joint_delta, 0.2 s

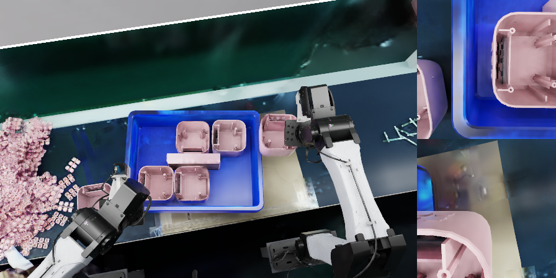R joints -1 81 75 -66 1 10, 303 -318 179, 30 -2 -95, -20 -98 -4, 3. L joints -48 70 60 -62 -14 -38, 201 147 153, 38 -6 -92, -14 -99 0, 26. Camera 45 -34 1051, 31 -5 -95, -17 -99 0

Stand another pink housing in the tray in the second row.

R602436470475547618497 L591407454486547592501
